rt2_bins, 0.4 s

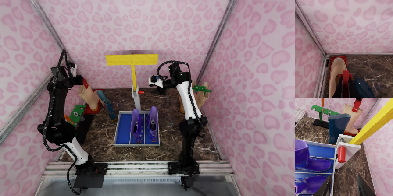R 401 -101 349, 16 85 -50, 96 -2 28, 46. L 527 410 344, 86 -1 -51, -2 -100 0, 8. Camera -112 -82 889, 63 1 -78, -1 -100 -2

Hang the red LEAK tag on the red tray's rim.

0 128 128 128 128 128 128 127 128 128 100 128 129 128 255
